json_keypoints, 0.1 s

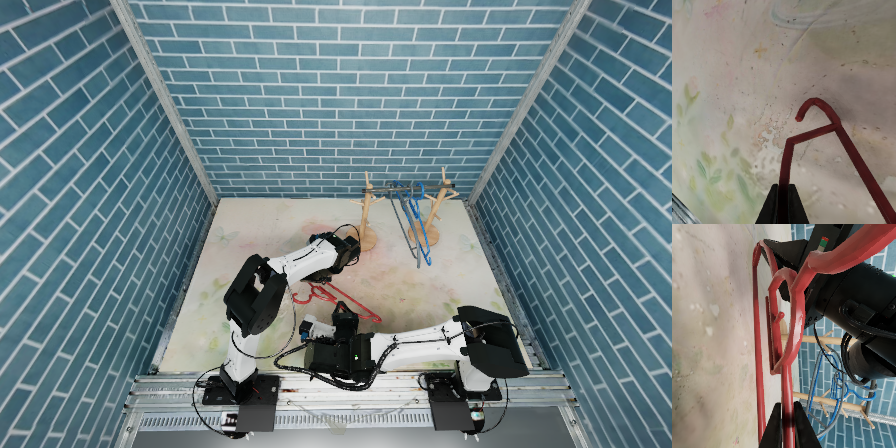R 180 34 157, 94 7 -34, 34 -7 94, 7. L 309 147 105, 28 51 -81, 18 -86 -48, 7. Camera -124 65 892, 63 -2 -77, -2 -100 2
{"right": {"points": [67.6, 25.2, 197.5, 175.7, 35.1, 144.7, 184.8, 33.2, 169.7]}, "left": {"points": [275.5, 86.3, 202.9, 311.4, 135.7, 98.7, 306.4, 159.2, 111.7]}}

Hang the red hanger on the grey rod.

{"right": {"points": [66.7, 25.7, 196.5, 176.0, 35.7, 146.9, 182.8, 34.3, 165.6]}, "left": {"points": [275.9, 86.3, 203.0, 314.1, 124.3, 92.4, 304.3, 170.8, 118.2]}}
